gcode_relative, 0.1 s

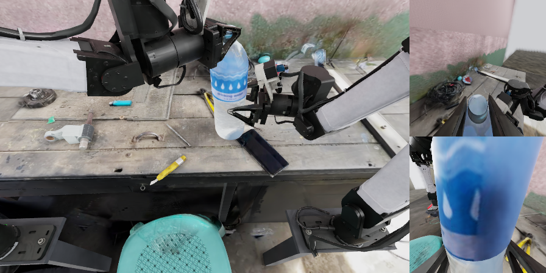R 297 -149 162, 22 98 -3, 98 -22 0, 78. L 308 -119 335, 61 -79 1, -79 -61 0, 33. Camera -95 -56 483, 64 -3 -77, -3 -100 1

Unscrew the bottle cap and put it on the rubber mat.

T1 G91 G1 X-0.6 Y0.3 Z0.2 A0.0 B-0.1 C0.2 S67.4
T2 G91 G1 X-0.7 Y0.0 Z1.2 A-0.1 B0.0 C4.0 S21.8
